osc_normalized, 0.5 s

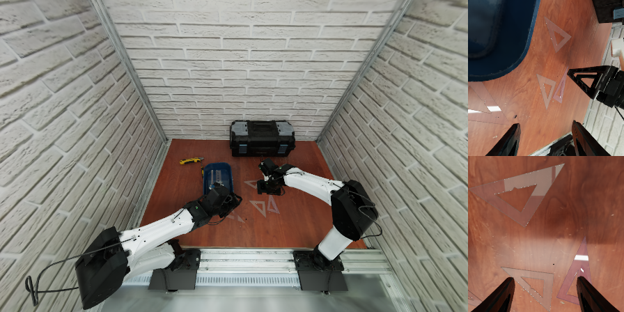R 299 -107 63, 13 12 -98, 1 -99 -12, 62. L 216 51 117, 42 -60 -68, 30 -62 73, 56. Camera -48 65 799, 63 0 -78, 0 -100 1

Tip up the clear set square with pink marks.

[-0.034, -0.148, -0.062, -0.064, 0.009, -0.015, -0.42, -0.099, -0.210, -0.010, -0.160, -0.021, -0.035, -0.26]
